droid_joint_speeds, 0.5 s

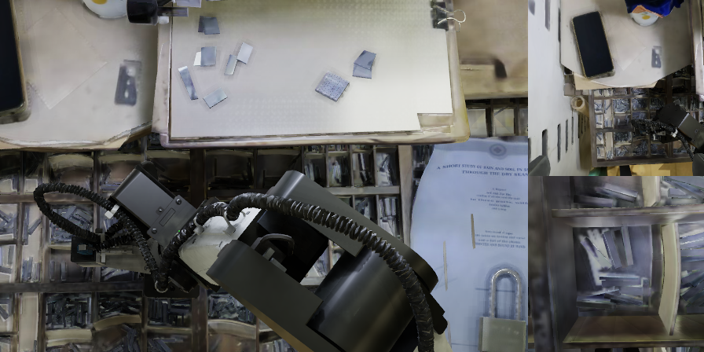R joints 53 135 68 -3 -8 -37, 245 137 -127, 9 36 -93, 99 1 10, 7. L joints 12 76 98 -83 7 10, 275 269 306, 49 -2 -87, -1 -100 2, 94. Camera 50 -1 799, 32 0 -95, 1 -100 0

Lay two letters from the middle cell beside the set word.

[-0.01, -0.14, -0.07, -0.03, 0.00, -0.01, 0.95, 0.00, 0.00, 0.00, 0.00, 0.00, 0.00, 0.00]
